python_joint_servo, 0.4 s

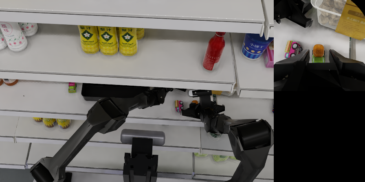R joints 18 99 -29 15 -18 -9, 343 -205 61, 66 13 -74, 19 -98 0, 37. L joints -44 153 -106 -44 -22 39, 515 -126 24, 81 -42 -41, 49 86 8, 34. Camera -255 -9 1248, 48 3 -88, 7 -100 0
right.servo_j([0.313, 1.730, -0.501, 0.262, -0.313, -0.163])
right.gripper.move(0.037)
left.servo_j([-0.776, 2.670, -1.856, -0.761, -0.391, 0.677])
left.gripper.move(0.034)

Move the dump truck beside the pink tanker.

right.gripper.move(0.035)
left.servo_j([-0.821, 2.433, -1.464, -0.704, -0.464, 0.558])
left.gripper.move(0.028)
